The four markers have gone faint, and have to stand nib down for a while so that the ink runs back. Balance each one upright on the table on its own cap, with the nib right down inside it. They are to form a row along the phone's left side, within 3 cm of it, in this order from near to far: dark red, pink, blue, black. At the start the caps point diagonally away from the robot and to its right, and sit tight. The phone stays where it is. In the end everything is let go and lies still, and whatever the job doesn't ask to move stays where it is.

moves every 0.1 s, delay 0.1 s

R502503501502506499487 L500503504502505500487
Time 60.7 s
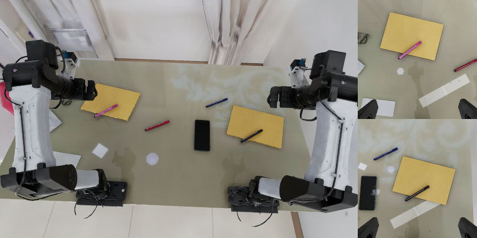C561 R590641346501590544600502494095 L414643355504589546600498496095

R505507502504512498487 L501507509504510500487
R503516500506519498480 L498517512506517499480
R498520499508524497487 L494524514508522499487
R494523497510527497480 L490528514509524499480
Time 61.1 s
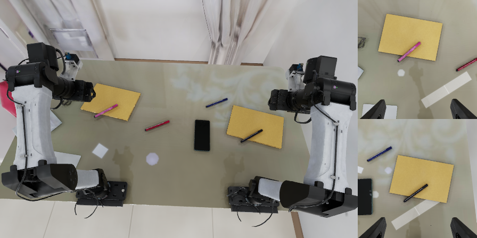C561 R590647346506590543599501485073 L413648357508588546599498488073

R495525498510529497486 L490527516511526499486
R496526499511531498480 L491526516512527499480
R497526500511531498487 L491528517511527499487
R496526500511531498480 L491531517510527498480
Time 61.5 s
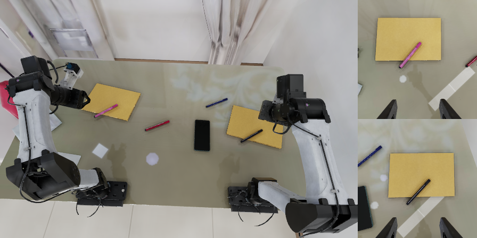C561 R584660343518589543594498465048 L406659360517586548595498470047

R496525499511531497486 L490533517509527498486
R495526498512531497492 L490534515509526497493
R495527497512531497500 L490533514509526497500
R494529497511530498500 L491533514509525497500
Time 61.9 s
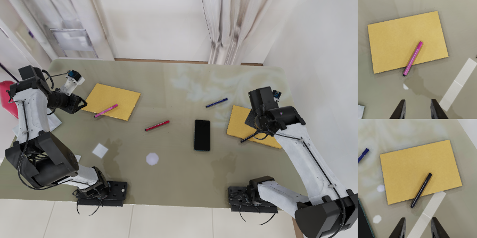C561 R578673341531586541582498443031 L400673364530583546585498448031

R493530498510529498500 L491533513509525497500
R494532500510527498500 L494535513509523496500
R496533501510525498500 L496535513508521496500
R500533502510523497500 L500535513508520496500
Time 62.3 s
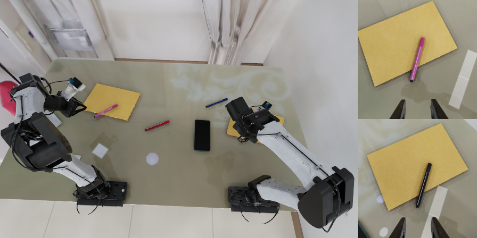C561 R573686340541584536567498426031 L394685369540581543573500432031

R502529503509520497500 L503532512507517496500
R504520503508516497500 L504523509506513496500
R504516503507513497500 L505518507505511495500
R504513502506510496500 L505515506504509495500
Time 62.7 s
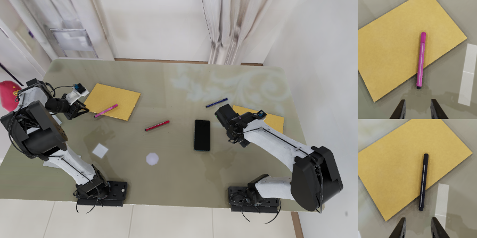C561 R572695341547582533554502416031 L393695372545580540563504422031

R504513500504508496500 L505515506503508494500
R505511499503506495500 L505511505502506494500
R506508500502505495500 L505507506503505495500
R507506500501504495500 L506504506503503495500
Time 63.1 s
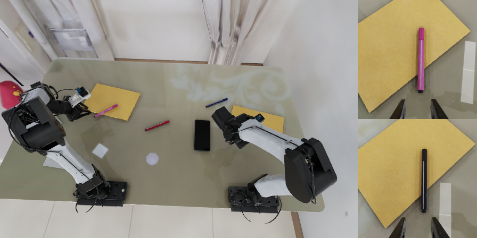C561 R572700341549581531549504413031 L393701373548579537558503419031

R508506499501503495500 L506503506502503495500
R509505498500502495500 L507504505501502494500
R511504497499501494500 L509504503500502494500
R512502498499501494500 L511503502500501494500
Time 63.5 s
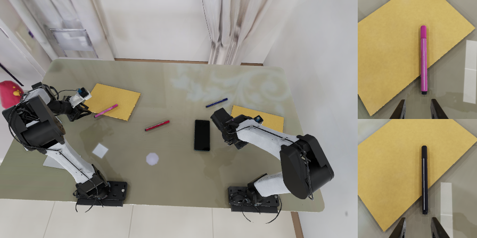C561 R572703342549581531548505412031 L392703375548579538557504418031

R511500497499501494500 L511500501500501494500
R510498497498501494500 L511500500500501493500
R509498497498500494500 L512500499499501493500
R509498497498500494500 L512500499499501493500
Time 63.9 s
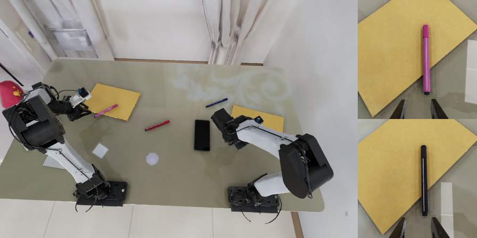C561 R572704342550581531547505412031 L392703375548579539557506418031

R509497497499500494500 L512500499499501493500
R508497497498500494500 L512500499499501493500
R506498497498500496500 L511500498499501494500
R504499497498500497500 L508501497498501495500
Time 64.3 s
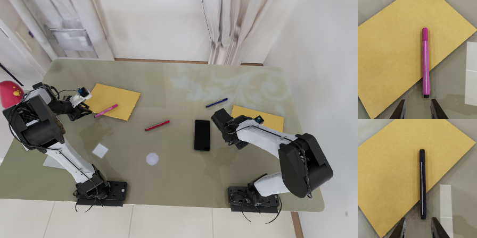C561 R574703342553579531547503412031 L393703376550577539557505418031

R502499499 L506500497498501497500
L503501497
hold
hold
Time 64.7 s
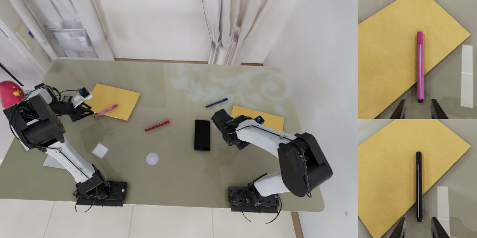C561 R575703341554579530547501412031 L395703375553576537557501418031

hold
L499499501
L498499501
L498499501
L498499501
L499499501
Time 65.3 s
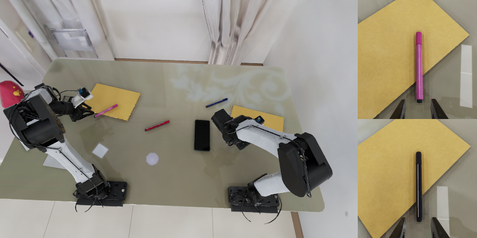C561 R575703341554578530547501412031 L395703375553576537556501417031

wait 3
R502508508502498501500 L502508507502499501500
R505517515503497502500 L506517512503498502500
R505516513503497502500 L506516511502498501500
R507519511502497501500 L510521509
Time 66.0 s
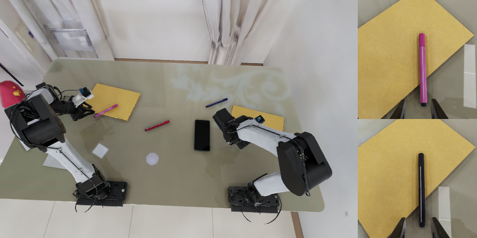C561 R577706343554578530547501412031 L397705377553576538556504417031

R506517510502497501500 L509520508
R509518509 L511521507
R508515507 L510519505
R505512506 L507516505
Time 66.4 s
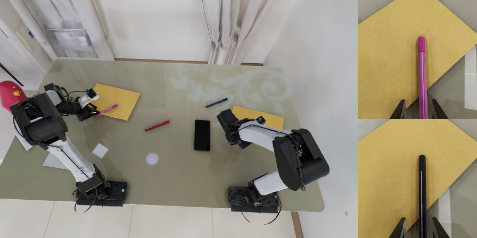C561 R580710345554578531548502412031 L400709379553576539556504417031

R503511504501499502500 L505514503
R503511502 L505514502
R504511501 L506514501498499499500
R502509500500500501500 L505512500
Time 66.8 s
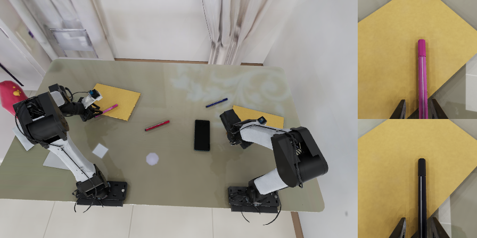C561 R583713346555578531548501412031 L402712380553575539556504417031

R502509499499500501500 L504511499
R502509497498501501500 L505509499
R502507497 L504508499
R501506497 L503508498
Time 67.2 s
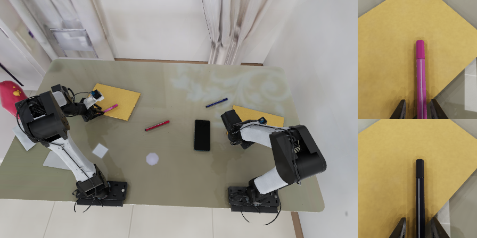C561 R584714346556578529547500412031 L404713381553575538556503417031

R499504498 L501506498
R499504498 L500506498
R499504498 L501506497
R499504498 L501506497
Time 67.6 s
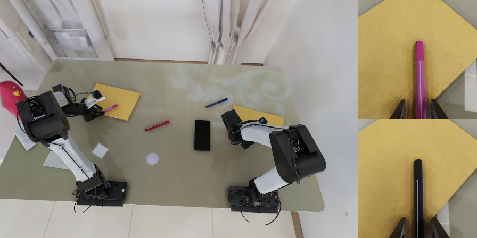C561 R584714346556578529547500411031 L404714381553575538556503417031

R498504498 L500505498
R498503499500499502488 L500503499499500500488
R498502499500499502488 L499501500499500500488
R499502499500499501493 L499501500499500500493
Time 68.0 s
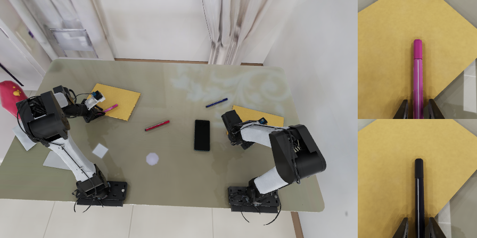C561 R584715346555578531547502412020 L404715380553575538556502417019

R500502496
R500502496
R500502497
R500502496498500500481 L499501500499500500482
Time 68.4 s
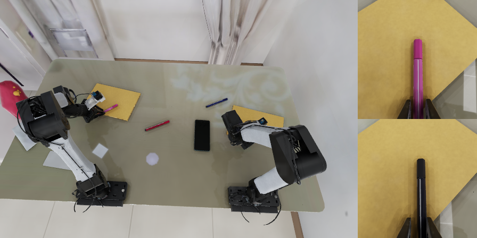C561 R584715346554578531547503412019 L404715380553575538556502417019

R500502496498500500481 L499501500499500500482
R501502496497500500491 L500501499499500500491
R501502496497500500491 L500501499499500501491
R501501496497500500491 L500501499500500501491
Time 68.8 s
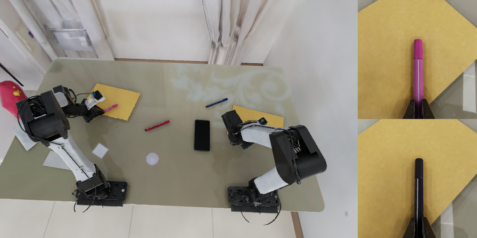C561 R584715347554578532547503412010 L404715380554575538556501417010

R501502496
R501501496
R500501496
R500501496
R500501496
R500501497
R500501497
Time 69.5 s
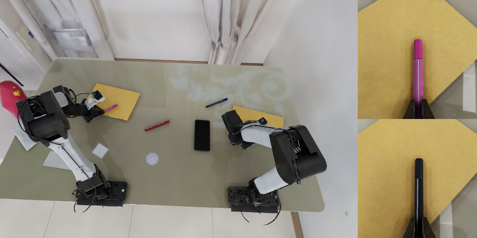C561 R584715346554578531547502412010 L404715380554575538556501417010

R500501497
R501496492497500500491 L501495495499500500491
R502491488495501499491 L503490491498500500491
R500479484495501501491 L504478485
R496468487497501502491 L505466480
R484460498498502509491 L508457479501502503491
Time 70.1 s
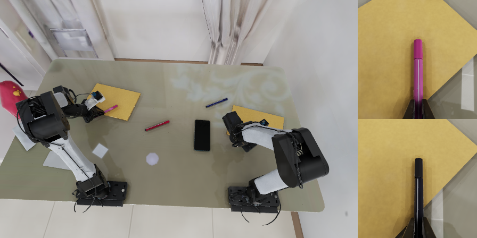C561 R585713339554581522547492412010 L405713377553577535557499418010

R475456511500503515491 L510452482504504505491
R465461519499504520491 L516457483506507509491
R461467520497504523491 L523464484507510512491
R471478515499504517491 L520476489505509509491
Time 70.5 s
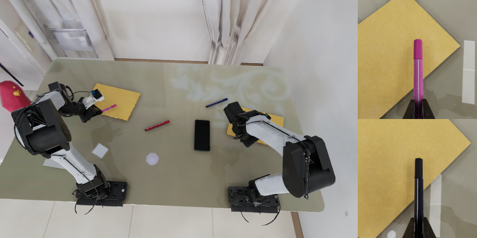C561 R578702341542589517547495412010 L407702373548580536554506416010

R470481515497504517491 L522482491506510511491
R468481516496504519491 L524486493508511514491
R462475524496505522491 L532487491509514517491
R459472528497506524491 L534483495512515519491
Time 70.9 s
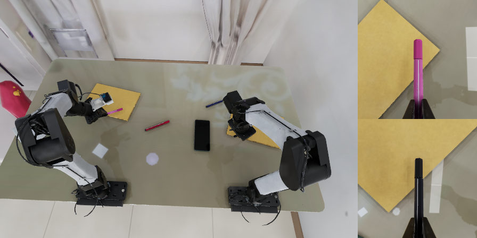C561 R568697343524597507546495411010 L416700368542585532542512410010

R459475525496506525491 L532482498513515519491
R459478523495505525491 L531485498512514519491
R459480522494505525491 L531486498512514519491
R458481524494505525491 L531486498512513519491
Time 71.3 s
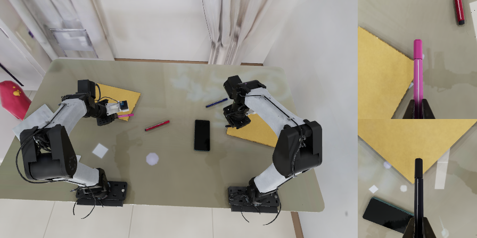C561 R557690349500600498543498410010 L429697364531590531520526405010

R457483525495505525491 L531486498512512519491
R458484525495505525491 L531485499512512518491
R458486525495505526491 L531485499512512518491
R458487526495505526491 L531485500512512518491
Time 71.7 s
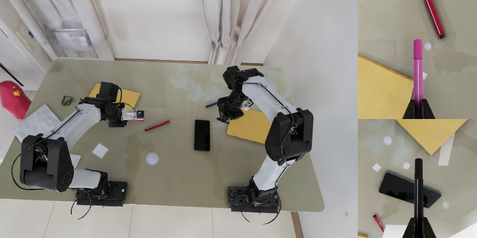C561 R544686355473595487539498408010 L443696360517593533492535406010

R458489526495505526491 L532484499512512518491
R457490527495505526491 L533483500512512517491
R457492527495505526491 L534481501512512516491
R457492528495505527491 L535482502512512516491
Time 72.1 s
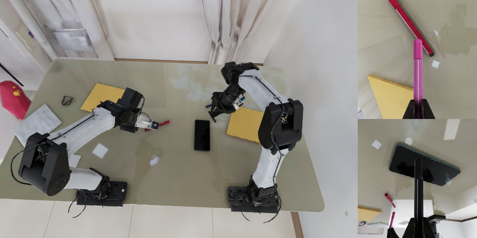C561 R533685360450584479536497407010 L456694357506592538467538414010

R458494528495505526491 L536483501511512517491
R459494529496505526491 L536484499510512517491
R462500528498504522491 L536484499510512517491
R465505526500504519491 L536484498510513517491
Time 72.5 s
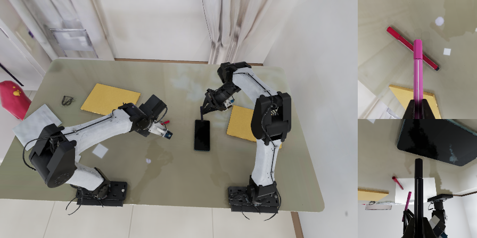C561 R523686365432568473533495406010 L469692355496589545445536425010

R472510521503503512491 L536484497510513517491
R479512516505502507491 L536484497510514518491
R484509510505500503491 L536484496510514518491
R487508506504500502491 L535484496509515519491
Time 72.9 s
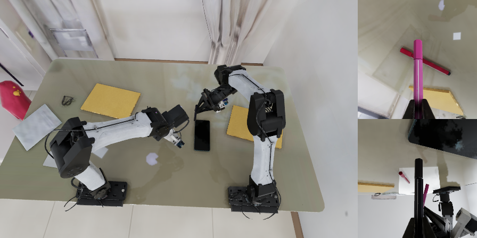C561 R519690367426562473531495405010 L484690352489584554427530439010

R490504508504500502491 L535485495509515519491
R491503508504501502491 L535485495509516520491
R492500510504501502491 L535485495509516520491
R492500509504500502491 L535485494508516521491
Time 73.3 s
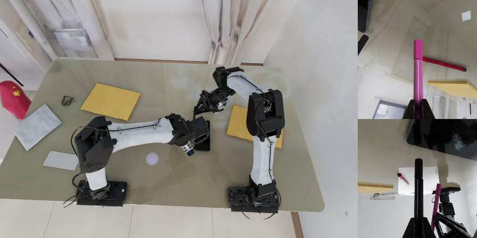C561 R518691367426562473531495405010 L498689348485577562413519455010

R492499509504500501491 L535485494508516520491
R492499509504500501491 L532486495508515519491
R493499509504500501491 L521488497506512515491
R495499508503500501491 L516492500505509512491
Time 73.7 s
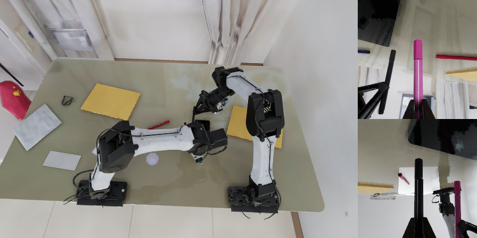C561 R517691367426562474531497405010 L511687345484570570405507471010

R498499507 L513495502505507509491
R499499504 L515497502504507507491
L514498501504506506491
L510499503503504503491
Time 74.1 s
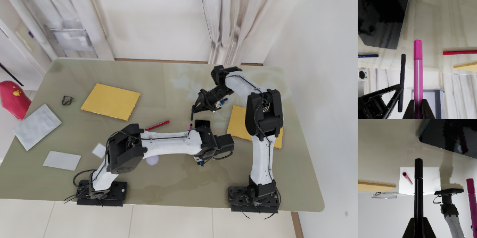C561 R516691369426562475531499405010 L514688345483566573403500477010

L507499506502502501491
L504501507
L503503508
L501503508501500499491
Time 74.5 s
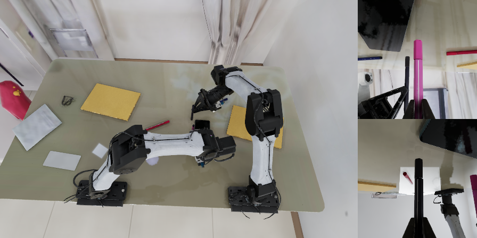C561 R516691369426562475531499405010 L516689345484566574402500479010

L498504507
L496504506500500501491
L497501507
L499498507
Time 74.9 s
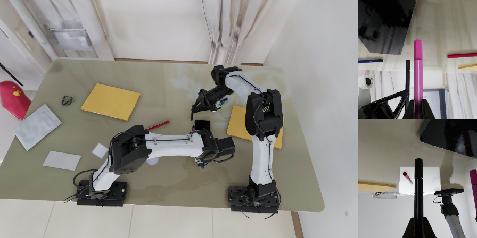C561 R516691369426562475531499405010 L516691345484566574402499480010

L499497507
L498497506
L498497506
L498497506
L498497505
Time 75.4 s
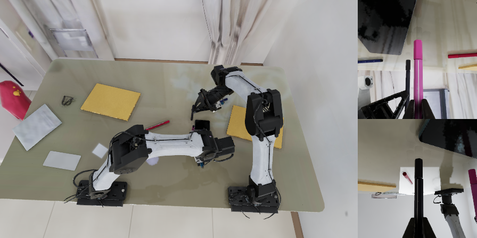C561 R516691369426562475531499405010 L516691346484566574402499480010

L500497503
L501497501
L501497500
L501497500
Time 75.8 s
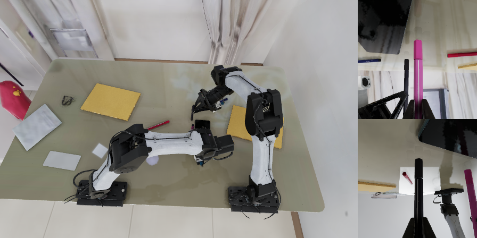C561 R516691369426562475531499405010 L516691347484566574402499480010

L501497500
L501497500
L501497500
L501497500
L501498500
L501498500
L501498500
L501498500
L501498500
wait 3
R501505500 L501505500
R502511500501500501491 L502511500501499499491
R502514500 L501515500
R502517498 L499519500
R502515497 L496520500
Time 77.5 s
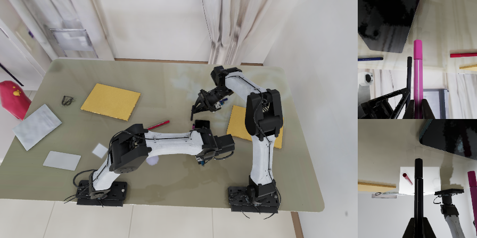C561 R516692369425562475531499405010 L516691347485565574402501479010

R502511498500500500491 L495519499499500503491
R501508498 L496515499499500503491
R501507499 L497514499499500503491
R502507498500500500528 L496513499499500503527
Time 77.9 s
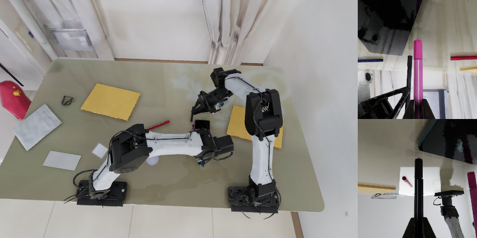C561 R516694369425562475531499405010 L516693347486565574402502479010

R502506497500500500527 L496513499499500503527
R502506497499500499521 L496514499499500504521
R502504498 L496512499499500503500
L497510499499500503500
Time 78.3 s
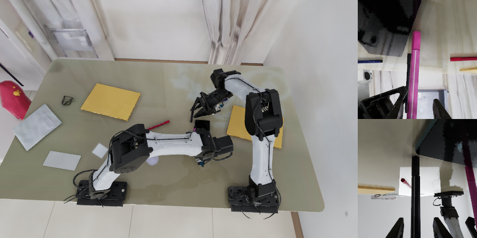C561 R516695368425562475531498405036 L516694347485565574402501479036

L498507499
R505499499500499500500 L498501495500499502500
R509497497499498499500 L496497490500498502500
R520493500499498498500 L498491479499497501500
